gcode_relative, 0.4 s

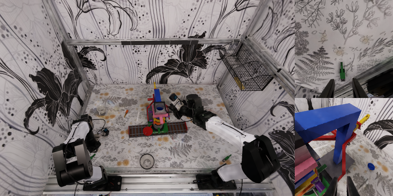R 374 -84 208, 64 58 -50, 74 -65 18, 17. L 170 379 63, -15 5 -99, -68 -73 6, 29. Camera -129 58 897, 64 0 -77, -1 -100 -1

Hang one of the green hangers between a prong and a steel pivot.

T1 G91 G1 X0.0 Y0.0 Z0.0 A0.0 B0.0 C0.0 S16.2
T2 G91 G1 X-11.9 Y8.9 Z-5.8 A2.2 B1.2 C0.8 S30.3
